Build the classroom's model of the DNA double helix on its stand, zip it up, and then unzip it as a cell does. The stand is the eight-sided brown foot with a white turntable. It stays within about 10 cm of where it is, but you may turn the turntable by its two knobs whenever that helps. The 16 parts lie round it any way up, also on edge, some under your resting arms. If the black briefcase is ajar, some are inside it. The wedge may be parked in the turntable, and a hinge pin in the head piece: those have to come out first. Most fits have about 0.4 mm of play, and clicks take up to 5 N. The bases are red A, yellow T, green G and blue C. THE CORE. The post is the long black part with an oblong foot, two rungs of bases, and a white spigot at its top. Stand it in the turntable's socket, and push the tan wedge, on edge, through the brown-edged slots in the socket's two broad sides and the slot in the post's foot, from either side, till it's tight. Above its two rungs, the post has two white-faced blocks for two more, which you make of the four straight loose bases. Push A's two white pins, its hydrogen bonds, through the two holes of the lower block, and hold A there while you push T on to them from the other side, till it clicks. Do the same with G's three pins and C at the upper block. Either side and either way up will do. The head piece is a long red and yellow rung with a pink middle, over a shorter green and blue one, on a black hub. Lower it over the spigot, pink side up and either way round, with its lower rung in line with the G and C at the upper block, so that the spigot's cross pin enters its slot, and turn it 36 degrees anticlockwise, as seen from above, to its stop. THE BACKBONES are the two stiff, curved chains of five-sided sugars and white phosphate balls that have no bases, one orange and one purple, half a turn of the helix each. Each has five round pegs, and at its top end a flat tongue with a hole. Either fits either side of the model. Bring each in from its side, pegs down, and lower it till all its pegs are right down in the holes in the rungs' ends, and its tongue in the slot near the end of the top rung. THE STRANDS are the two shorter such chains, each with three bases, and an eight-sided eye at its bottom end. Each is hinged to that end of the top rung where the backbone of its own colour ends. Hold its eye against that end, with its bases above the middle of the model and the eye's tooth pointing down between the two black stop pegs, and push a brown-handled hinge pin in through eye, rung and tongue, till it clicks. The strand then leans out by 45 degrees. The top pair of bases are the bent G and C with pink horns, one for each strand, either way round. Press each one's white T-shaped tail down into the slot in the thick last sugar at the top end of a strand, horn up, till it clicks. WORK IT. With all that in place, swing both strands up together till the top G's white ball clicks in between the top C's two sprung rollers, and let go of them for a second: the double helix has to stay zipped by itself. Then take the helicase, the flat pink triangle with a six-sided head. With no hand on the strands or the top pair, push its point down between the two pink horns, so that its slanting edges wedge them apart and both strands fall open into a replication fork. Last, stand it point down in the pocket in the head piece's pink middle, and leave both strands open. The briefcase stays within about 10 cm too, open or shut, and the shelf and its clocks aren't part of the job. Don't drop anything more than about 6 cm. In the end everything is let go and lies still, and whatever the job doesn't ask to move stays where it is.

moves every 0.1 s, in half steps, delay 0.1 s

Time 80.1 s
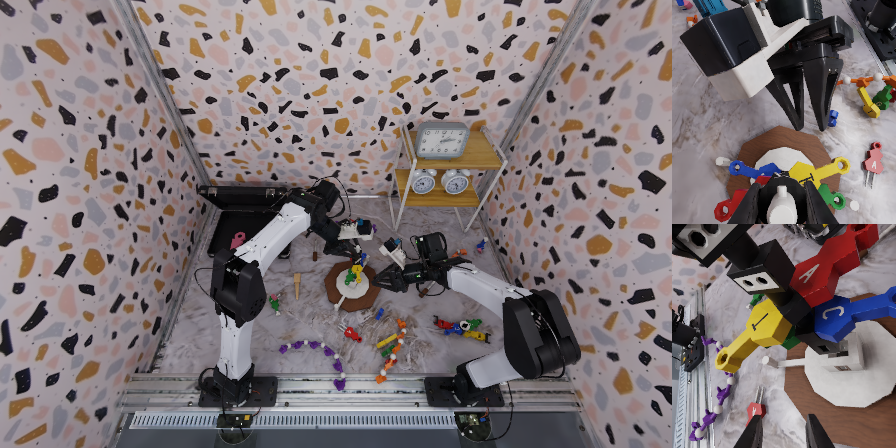C551 R534690348414551505534549580025 L520669362570570484477501403028

R520544473538482489500 L495506505
R515532480527486492500 L497504506
R512528484521490493500 L497504506
R509518493515494494500 L497502506
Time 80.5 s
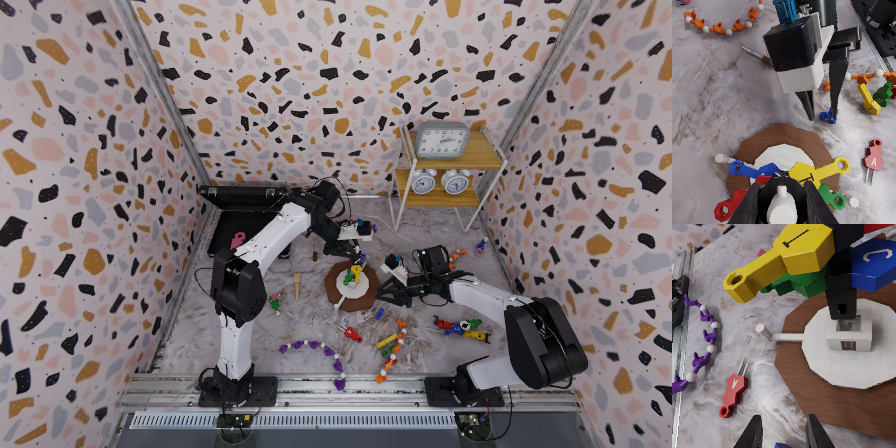C551 R536695344415553506528536589025 L520670362569571485477501403028

R508512499509498495500 L499502504
R506508503
R504506503
R504506503
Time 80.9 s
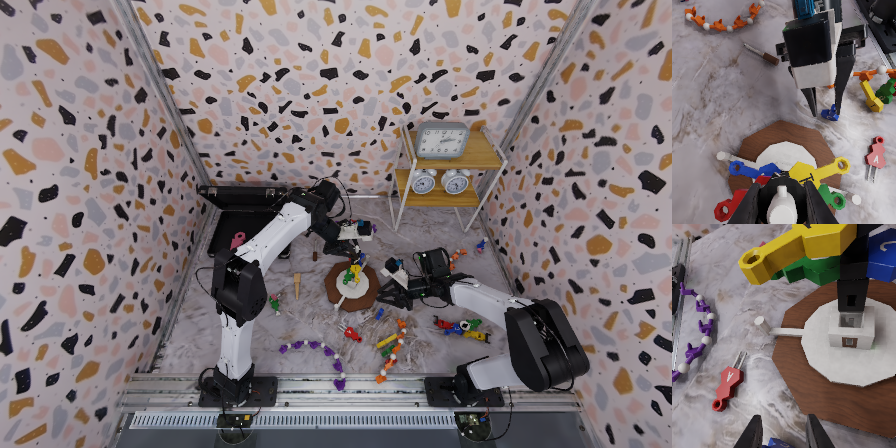C551 R536697343416554506527531591025 L520670362568571485477502403028

R504506501
R504506501
R504506501
R502504500
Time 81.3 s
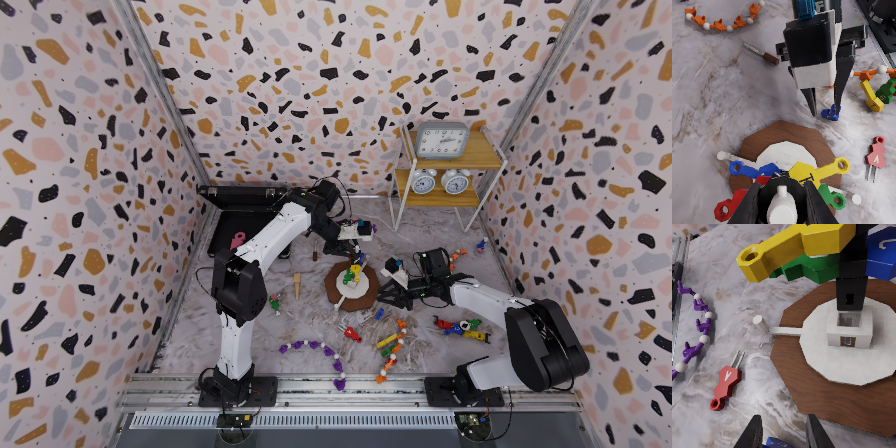C551 R536697343416554507527530591025 L520670363568571485477502403028

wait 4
L500506498
L501512496502500498490
L501514496
L501518496
L502510498
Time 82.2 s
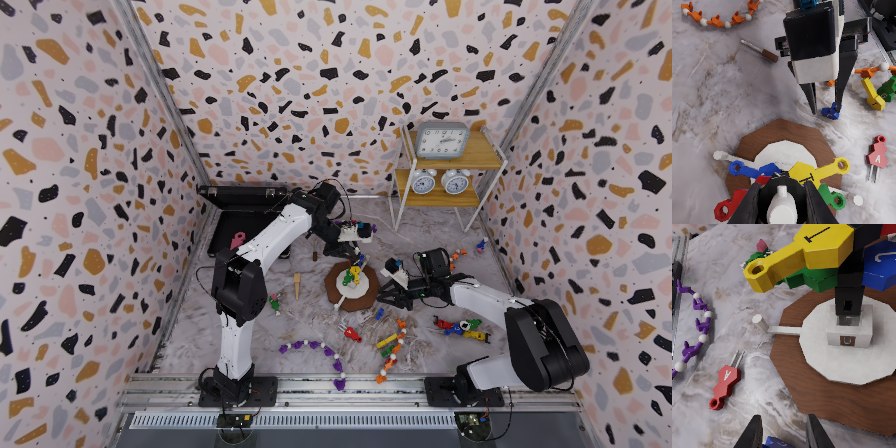C551 R536697343417555507527530591025 L520673362568572485477501403028

L502506498
L501502496
L501498496
L501494494
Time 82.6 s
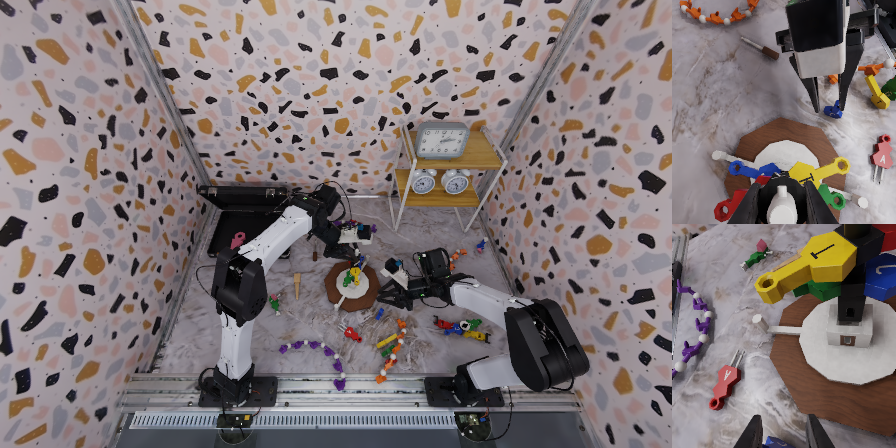C551 R536697343417555507527530591025 L520675363568572485477502403028

L499494494
L499494494
L499494494
L499492494
